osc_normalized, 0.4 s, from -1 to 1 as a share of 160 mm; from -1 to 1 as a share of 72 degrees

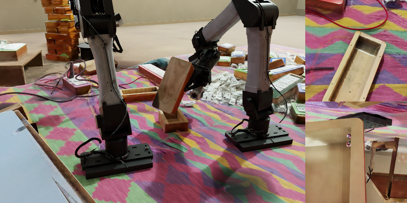R 152 -34 147, -48 77 -42, -81 -57 -11, 11. L 442 146 228, 22 -71 -67, -93 -37 9, 39. Camera -664 317 462, 89 -26 -38, -28 -96 0

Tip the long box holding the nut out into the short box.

[0.011, -0.095, -0.085, 0.131, 0.118, -0.194, 1.00, 0.000, 0.000, 0.000, 0.000, 0.000, 0.000, 0.15]
